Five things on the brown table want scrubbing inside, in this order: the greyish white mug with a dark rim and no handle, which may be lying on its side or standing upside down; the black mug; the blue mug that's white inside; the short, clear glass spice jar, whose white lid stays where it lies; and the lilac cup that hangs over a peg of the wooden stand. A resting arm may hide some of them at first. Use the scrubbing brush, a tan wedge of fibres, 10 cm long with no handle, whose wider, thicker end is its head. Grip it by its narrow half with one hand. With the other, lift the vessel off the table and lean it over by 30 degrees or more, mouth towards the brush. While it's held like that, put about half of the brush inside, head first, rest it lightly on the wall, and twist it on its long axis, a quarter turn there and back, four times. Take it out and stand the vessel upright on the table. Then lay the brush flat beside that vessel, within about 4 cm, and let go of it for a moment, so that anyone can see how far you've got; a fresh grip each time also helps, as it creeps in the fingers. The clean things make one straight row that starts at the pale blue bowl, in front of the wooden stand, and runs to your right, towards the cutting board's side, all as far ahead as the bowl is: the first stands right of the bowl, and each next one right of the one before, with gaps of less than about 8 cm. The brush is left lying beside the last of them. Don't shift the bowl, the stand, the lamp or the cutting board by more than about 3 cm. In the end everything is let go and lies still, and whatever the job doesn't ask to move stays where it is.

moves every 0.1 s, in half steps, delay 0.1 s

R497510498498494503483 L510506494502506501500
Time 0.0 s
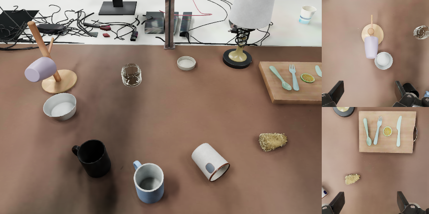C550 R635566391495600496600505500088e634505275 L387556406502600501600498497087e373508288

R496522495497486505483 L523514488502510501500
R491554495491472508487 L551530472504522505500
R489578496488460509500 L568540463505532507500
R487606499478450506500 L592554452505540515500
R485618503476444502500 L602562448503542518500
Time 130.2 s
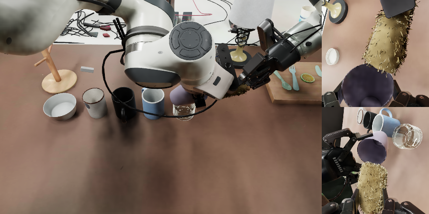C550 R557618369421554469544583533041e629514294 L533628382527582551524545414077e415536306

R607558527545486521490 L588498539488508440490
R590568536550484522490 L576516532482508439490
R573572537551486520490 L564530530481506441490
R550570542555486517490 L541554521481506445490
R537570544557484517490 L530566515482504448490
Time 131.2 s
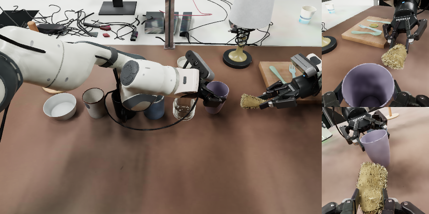C550 R580653387412548495504518598041e640529312 L551646392580551531536500407077e415571325

R467550525537492508490 L503522499
R482540515523496504490 L503514499
R491534511510500503490 L504510498
R496526507 L504506498
R494518506 L502506497
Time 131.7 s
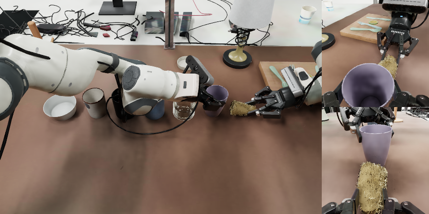C550 R577665389411546499500501600040e640537319 L551649392580551531537500407077e415574326

R494510506 L502506497
R497506505 L502506497
R496500507 L502506497
R497498505 L502506497
R495496504 L501506498
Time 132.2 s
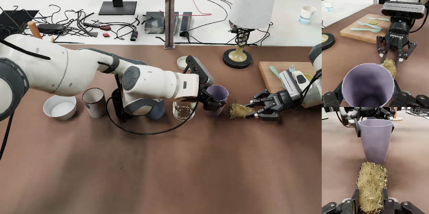C550 R577667390411546499500501600040e641539320 L551649392580551531536500407077e415574326

R495496504 L499506497
R495496504 L499506497
R495496504 L499506497
R498498503 L499506497
L499506497
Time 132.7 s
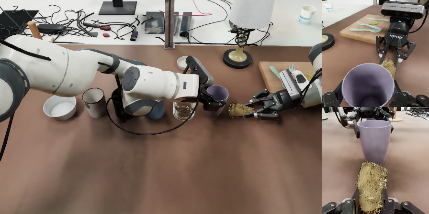C550 R576667390411546500500500600040e641539320 L551649392580551531536500407077e415574325

L499506497
L499506497
L499506497
R500500500500500500530 L499506497500500500514
R500500500500500500530 L499506497500500500510
R500500500500500500530 L499506497500500500510
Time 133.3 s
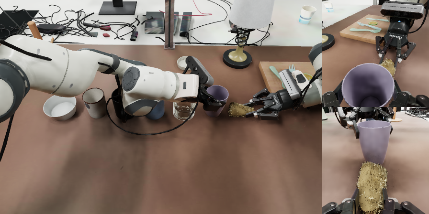C550 R576667390411546500500500600049e641539320 L551650392580551531536500407082e416574325

R500500500500500500521 L501500498500500500505
R501500498500500500511 L501492503
L499496502
R505498499 L494498499
R510494499 L490494497
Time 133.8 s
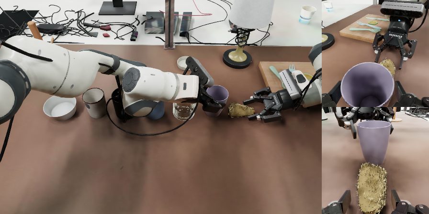C550 R576667390411546500500500600071e642539320 L551650392580551531536500407087e416572325

R523488500 L476482489
R534480497e523486488 L465476485
R549472496e531480483 L447464476
R559468494 L435456472498500503500
R554458494499500497500 L442438473496500511500
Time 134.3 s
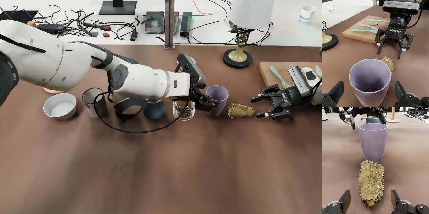C550 R586662391411545501501500600071e645535316 L541643389580551531536500407087e412560323

R547454495498498492500 L456426480493500517500
R529430494499498481500 L477422492494500519500
R522414494499498474500 L487434495492502518500
R511408493498500471500 L495440493492502518500
R507416492498500471500 L496434491491502520500
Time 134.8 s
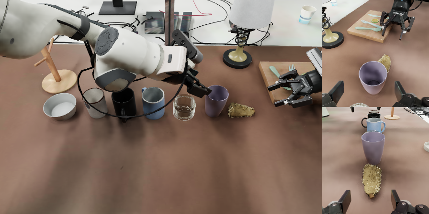C550 R594643391419559501500500600071e643523306 L535625386571565528537500407087e398544323

R507446495498500480500 L495448493494502515500
R510466494499500486500 L496464491496502511500
R507490495499500495500 L497488498
R505498496
R500500496
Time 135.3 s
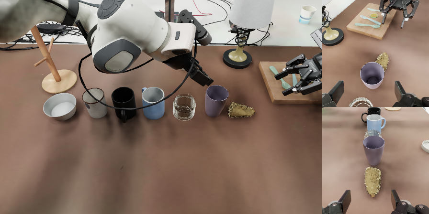C550 R595635390426567501501500600071e639515296 L534617385565572526537500407087e392540324

hold
hold
hold
hold
hold
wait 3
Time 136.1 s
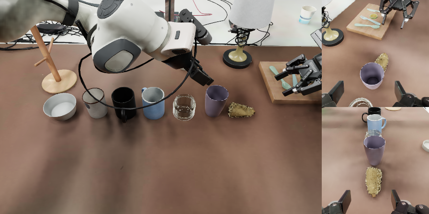C550 R595635390426567500500500600071e639515296 L534617385565571526537500407087e392540324

hold
hold
hold
hold
hold
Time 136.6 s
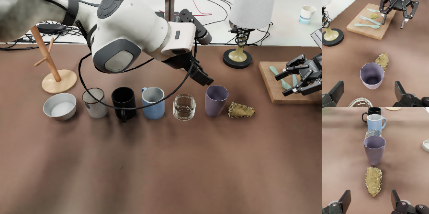C550 R595635390426567500500500600071e639515296 L534617385565571526537500407087e392540324

hold
hold
